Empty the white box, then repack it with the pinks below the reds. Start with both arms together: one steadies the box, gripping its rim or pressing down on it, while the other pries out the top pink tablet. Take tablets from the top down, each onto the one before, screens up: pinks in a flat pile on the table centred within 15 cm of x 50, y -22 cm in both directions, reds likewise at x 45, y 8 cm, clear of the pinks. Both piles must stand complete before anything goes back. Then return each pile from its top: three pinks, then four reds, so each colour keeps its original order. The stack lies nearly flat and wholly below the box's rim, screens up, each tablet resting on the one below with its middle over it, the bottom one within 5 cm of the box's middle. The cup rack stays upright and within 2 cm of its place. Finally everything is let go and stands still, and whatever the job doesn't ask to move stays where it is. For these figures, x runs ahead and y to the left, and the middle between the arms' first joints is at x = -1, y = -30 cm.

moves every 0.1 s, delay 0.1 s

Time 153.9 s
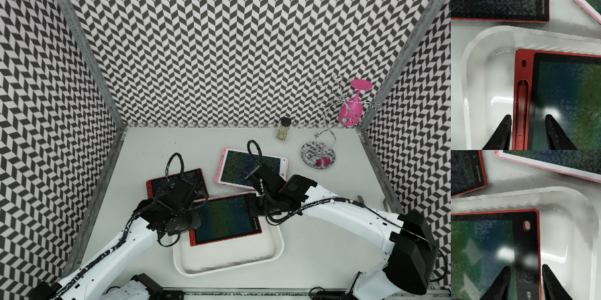C551 R519690345470591527595527515033 L471691335517593534594475524034

R459480532503490514500 L509478546511508489500
R460479531503491514500 L510477545511507489500
R460481531503491514500 L510477549512507489500
R459481533503490514500 L508478551512507489500
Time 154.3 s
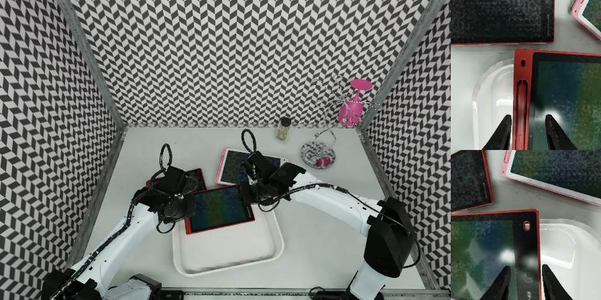C551 R514691355468591527594529517033 L467692344517593534593474525034

R460481529503491514500 L509478547512507489500
R459481530503490514500 L509477550512507489500
R459482530503490513500 L508477551513507490500
R460481527503490513500 L510477549512507490500
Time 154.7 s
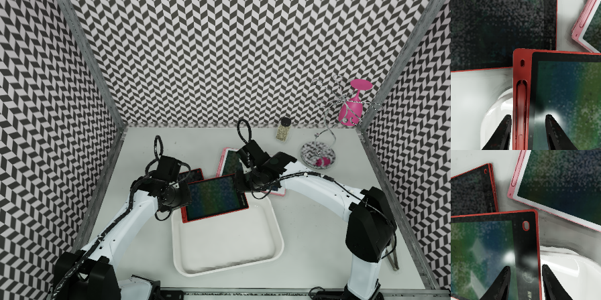C551 R509691367465589529594531518033 L462692355516592535593474526034

R460483527502490513500 L509478550513507490500
R459484526501489512500 L508478552513508490500
R460483523501489513500 L509477549513507489500
R457487521501489512500 L507479550513507490500
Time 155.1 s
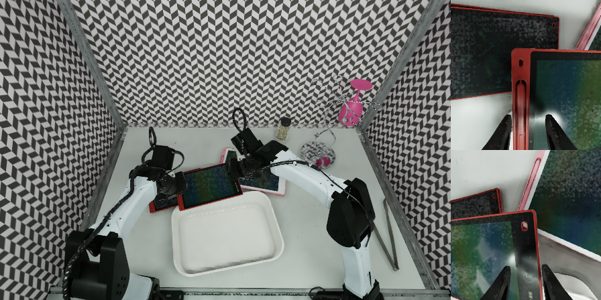C551 R504690380463587532593532519033 L458693365516591537593473526034

R455491518500489512500 L505481549513507490500
R458491510500489511500 L508480542512507490500
R454498502500489511500 L503486535513507490500
R450503494500489511500 L499491528513507491500
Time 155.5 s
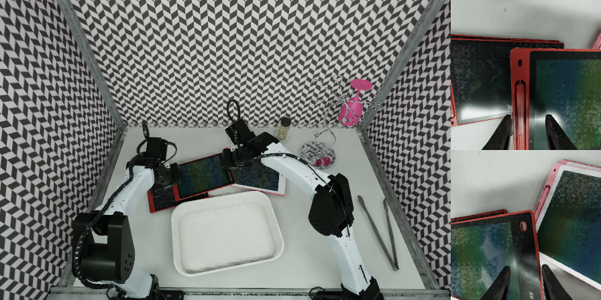C551 R498692390461586534592534520033 L452695374515591539592473528034

R440508489501489512500 L491498521514506492500
R435513482502489512500 L486509512512506493500
R440508481502490512500 L492509507510507494500
R440506483504492512500 L493506507511507494500
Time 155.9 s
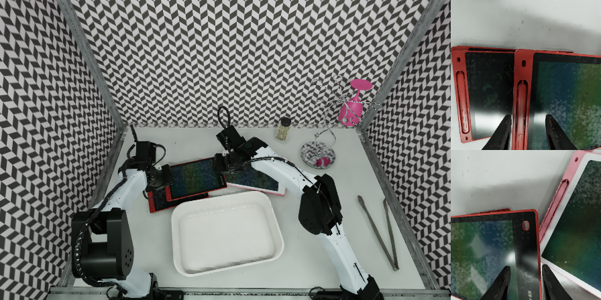C551 R490699389460586532591534523033 L443700375514590542591472529034

R440507485505493512500 L493504509513508494500
R442506486505494512500 L496502508513508493500
R442508484504494512500 L496503508512508494500
R446505487504494512500 L500501511513509495500
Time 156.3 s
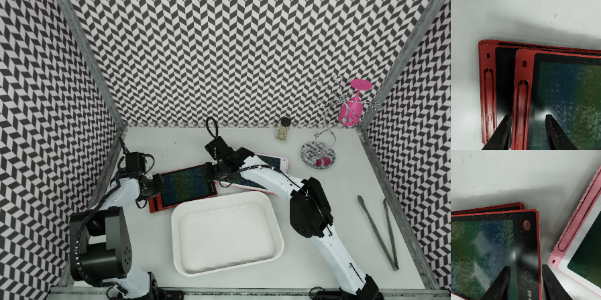C551 R481707386459585533591534525033 L434708372511590543591474531034

R450499489505494513500 L504499513513509494500
R453496491505494513500 L508500513511509495500
R456493491505494512500 L511501513510509495500
R458494491504494512500 L513502513509509495500
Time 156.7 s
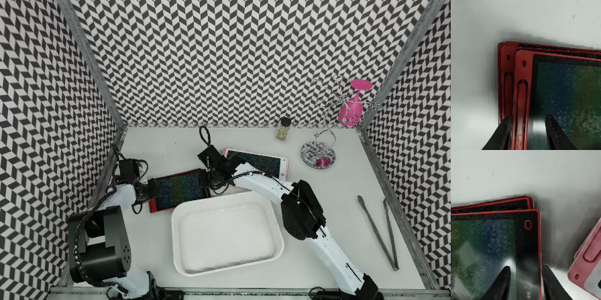C551 R476714385460585534591533525033 L430711371509588547592475530034

R459494489503493512500 L514501511507508494500
R459495487502492511500 L514500511507508495500
R460498485501492511500 L515499511506508495500
R460501484501491510500 L515501510506508495500
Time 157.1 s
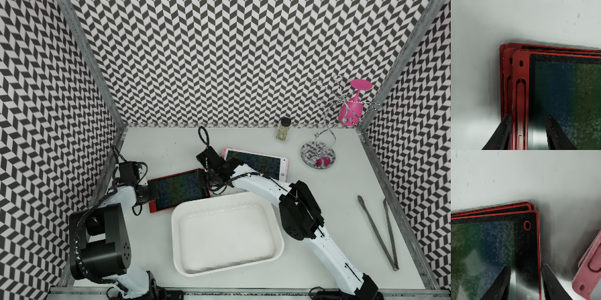C551 R475715387460583538591533525033 L429714372508587548593476529034

R461502482500491510500 L515503508505507495500
R462501481500491510500 L515505507504507495500
R463502481499491510500 L516506505503507495500
R463502481499490509500 L517505504502507494500
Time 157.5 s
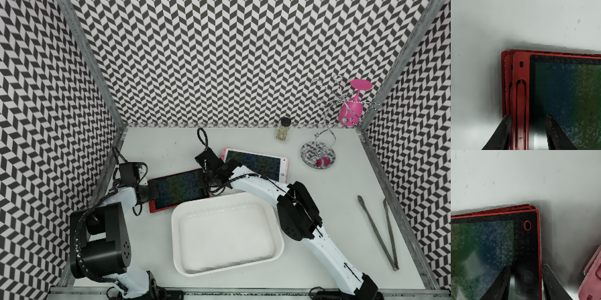C551 R474716387460583540591533525033 L428714373506586551593477528034

R464502479499490509500 L518505503501507494500
R465502479499490509500 L518505502501507494500
R465502478498490508500 L519505501500507493500
R465502478498490508500 L519505501500507493500
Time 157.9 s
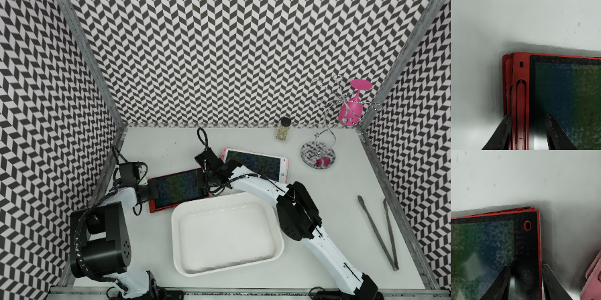C551 R473716388460582540591533525033 L427714374506586552593477528034

R465502478498490508500 L519505501500507493500
R466502478498490508500 L519505501500508493500
R466502477498490508500 L519505501500508493500
R470502479498491507500 L516505500500507494500
R474503482498491506500 L512505500500506494500
R485504487498493504500 L504505498499504496500
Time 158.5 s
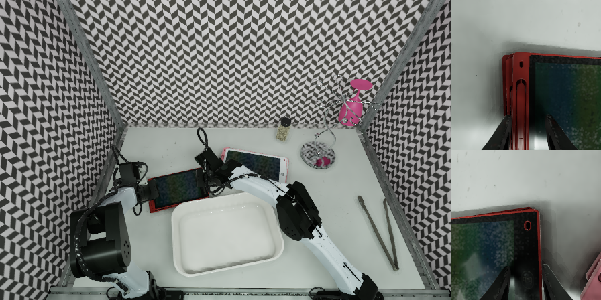C551 R473716388459582540591533525033 L427714374506586552594478527034

R495504492498495502500 L495505496498503498500
R505497496498497499500 L489499494498501500500
R516491499498499497500 L483493493497500501500
R527478502498499495500 L490482495497499503500
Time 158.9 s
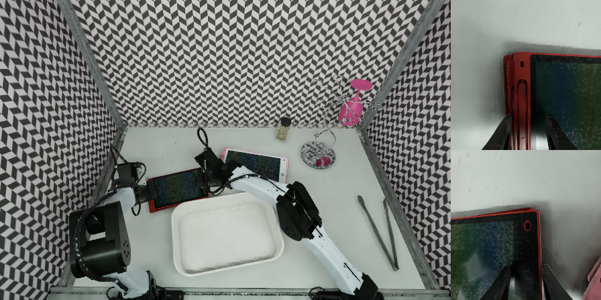C551 R473716388459581541591534525033 L426714373506586551594477527034

R535465504498499494500 L499470501498499504500
R542458507499499495500 L515462511501501504500
R543453510501500497500 L526461516502502504500
R536455507 L527469514
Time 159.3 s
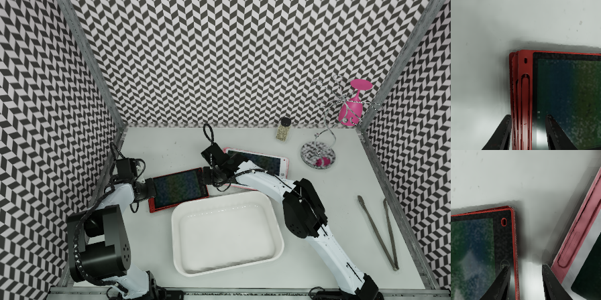C551 R483713389465585538593528522033 L427709373504588548595482527034

R535464505501499499500 L528478514499501502500
R538474502500500498500 L529483517499502501500
R540481501499501497500 L530485521499503501500
R543483502499503498500 L533491523498505501500
